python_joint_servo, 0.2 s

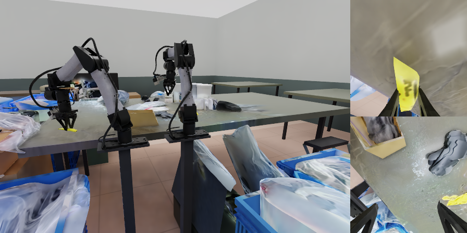R joints -3 104 102 -86 -4 -66, 340 -166 194, 5 8 -100, 89 -45 1, 90. L joints 48 114 82 -61 0 -4, 237 424 50, -3 -3 -100, 79 -62 -1, 27. Camera -816 211 344, 91 -33 -25, -34 -94 0
right.servo_j([-0.053, 1.817, 1.783, -1.500, -0.071, -1.150])
right.gripper.move(0.090)
left.servo_j([0.839, 1.987, 1.434, -1.070, 0.004, -0.064])
left.gripper.move(0.027)

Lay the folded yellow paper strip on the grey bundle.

right.gripper.move(0.091)
left.servo_j([0.771, 1.894, 1.410, -1.101, 0.003, -0.223])
left.gripper.move(0.023)
